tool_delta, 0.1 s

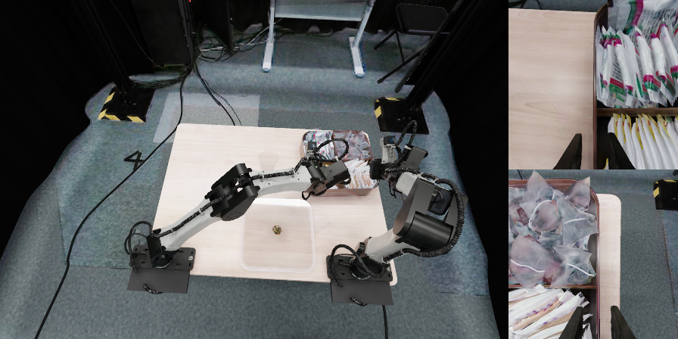R 448 843 522, -4 70 71, 100 2 3, 24. L 196 857 512, -1 67 75, 100 -1 2, 23. Camera 909, 1 86 51, 100 -1 0

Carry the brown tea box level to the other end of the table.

R486499507501497501486 L492496506499497501488
